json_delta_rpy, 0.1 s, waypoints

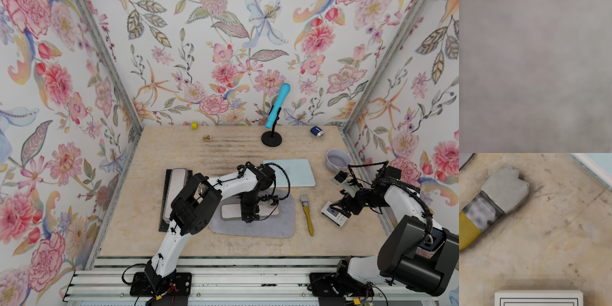R 270 -344 103, 39 41 -82, 71 -71 -1, 82. L 264 2 19, -3 4 -100, -100 -8 3, 91. Camera -124 67 863, 64 1 -77, 0 -100 -1

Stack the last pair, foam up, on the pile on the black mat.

{"right": {"position": {"x": 0.0, "y": 0.1, "z": -0.1}, "rotation": {"roll": -0.3, "pitch": 0.1, "yaw": 0.2}, "grip": 0.91}, "left": {"position": {"x": 4.8, "y": -6.6, "z": -1.1}, "rotation": {"roll": -1.8, "pitch": -1.7, "yaw": -0.2}, "grip": 1.00}}
